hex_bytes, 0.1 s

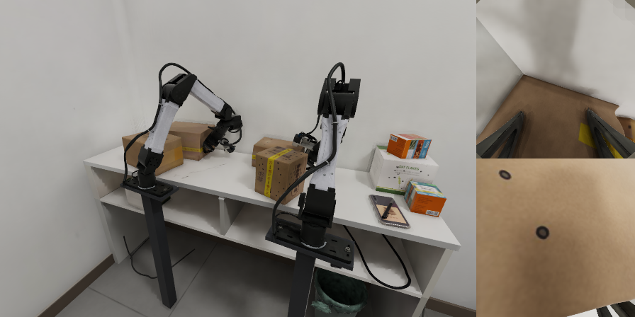R 294 403 896, -45 76 47, 45 -26 86, 92. L -148 394 1089, -46 74 48, -36 34 -87, 92. Camera 451, 0 40 92, 100 0 0

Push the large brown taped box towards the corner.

86280C85A8058027ED0007A38078507FC7DB813000
